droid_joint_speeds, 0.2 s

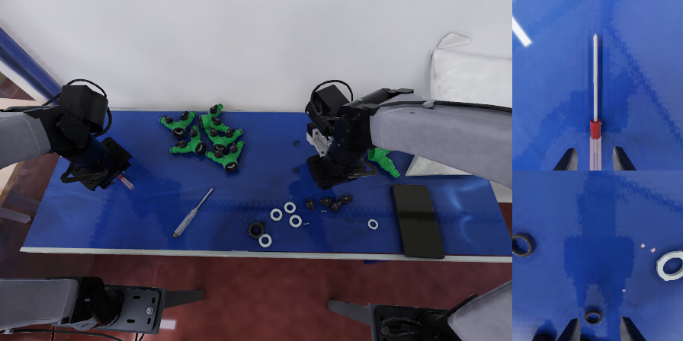R joints 31 108 71 -51 1 9, 289 -131 24, 3 1 -100, 37 -93 0, 32. L joints 4 89 50 -43 -11 -51, 275 366 37, 12 21 -97, 83 -56 -2, 29. Camera 58 0 549, 43 6 -90, 7 -100 -4

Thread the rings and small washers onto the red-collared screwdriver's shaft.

[0.01, 0.00, 0.00, 0.00, 0.00, 0.01, 0.67, 0.00, 0.00, 0.00, 0.00, 0.00, 0.00, 0.70]
